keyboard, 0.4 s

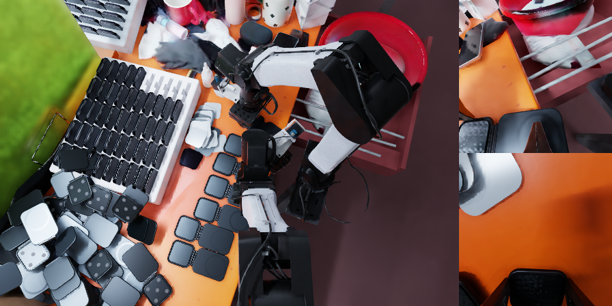R 54 759 339, 0 100 0, 60 0 80, 57. L 134 747 274, 47 54 70, 71 24 -66, 0. Camera 770, 0 96 29, 100 0 0

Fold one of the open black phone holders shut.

R> w4 q6 x12 L> d2 f2 s5
